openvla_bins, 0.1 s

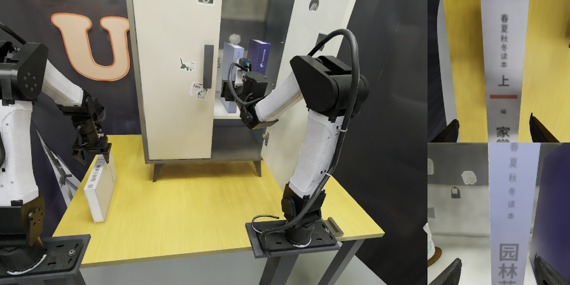R 75 -226 810, -18 -64 74, 98 -5 19, 73. L -434 68 801, -10 77 63, 98 -4 20, 71. Camera 683, 7 -85 -52

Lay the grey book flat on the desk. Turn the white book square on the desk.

127 126 131 128 128 128 201 128 132 130 128 128 128 200
